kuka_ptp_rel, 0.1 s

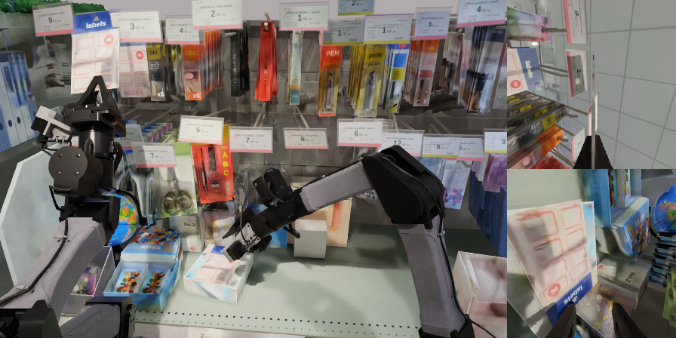R joints 49 112 77 -6 -19 -107, 301 128 118, 20 75 -63, 17 61 77, 36. L joints 5 26 33 52 -3 -96, 152 338 537, 53 10 84, -84 1 54, 2. Camera -484 -8 642, 92 9 -38, 10 -99 0

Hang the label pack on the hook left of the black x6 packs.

R: GRIP(36.4)
L: PTP_REL {A1 -0.03, A2 -0.06, A3 0.04, A4 -0.27, A5 0.09, A6 -0.13}
L: GRIP(0.0)
